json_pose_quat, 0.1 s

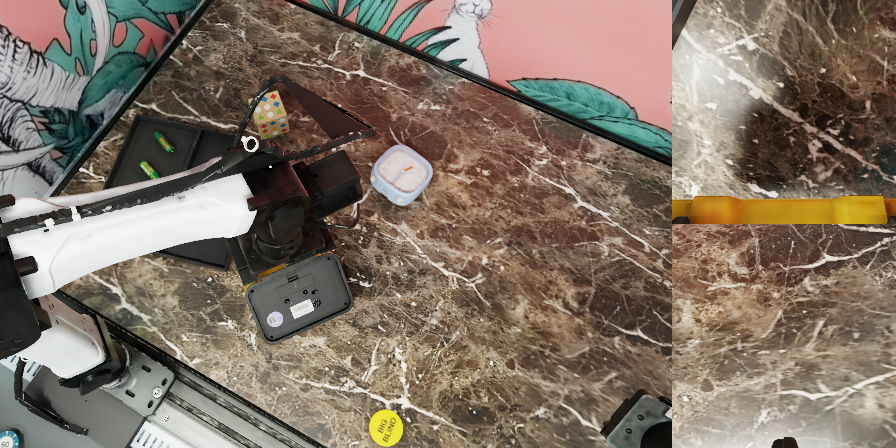R 279 -334 185, 48 -5 -87, -11 -99 0, 0. L 253 137 100, -6 1 -100, 79 -62 -5, 87. Camera 134 -11 753, 29 15 -94, 47 -88 0
{"right": {"position": [0.279, -0.334, 0.185], "rotation": [0.014, 0.966, -0.053, 0.252], "gripper": 0.000}, "left": {"position": [0.253, 0.137, 0.100], "rotation": [0.019, -0.899, -0.438, 0.022], "gripper": 0.087}}

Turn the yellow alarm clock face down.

{"right": {"rotation": [0.015, 0.966, -0.053, 0.251]}, "left": {"position": [0.253, 0.133, 0.090], "rotation": [-0.045, -0.895, -0.429, 0.113], "gripper": 0.046}}
